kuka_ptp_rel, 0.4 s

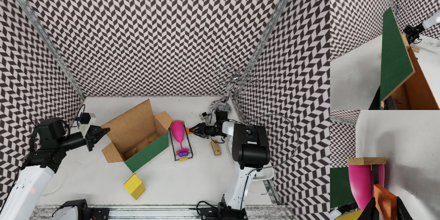R joints -8 119 69 -21 -61 6, 413 -211 43, 27 85 -46, 9 -50 -86, 30. L joints 6 56 48 -22 56 23, 283 196 272, 56 -78 -28, -80 -59 6, 4. Camera -42 -53 797, 64 0 -77, 0 -100 -1

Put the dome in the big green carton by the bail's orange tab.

R: PTP_REL {A1 1.08, A2 -4.20, A3 1.57, A4 -4.39, A5 0.18, A6 1.41}
R: GRIP(11.2)
L: PTP_REL {A1 0.71, A2 1.39, A3 -0.49, A4 2.54, A5 2.05, A6 -3.93}
L: GRIP(0.0)
